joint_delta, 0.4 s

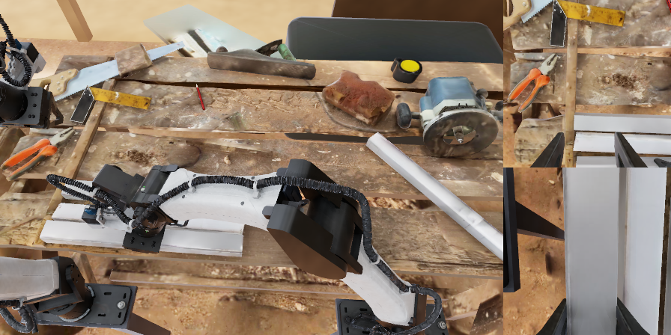R joints 74 131 105 -43 -6 -15, 131 203 42, 1 38 -92, 100 -1 0, 40. L joints 18 77 77 -65 8 16, 299 384 218, 45 0 -89, 0 -100 0, 46. Camera -96 -41 698, 53 3 -84, 6 -100 0

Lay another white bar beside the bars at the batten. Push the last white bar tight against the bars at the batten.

R502529509510501502460 L500500500500500500499
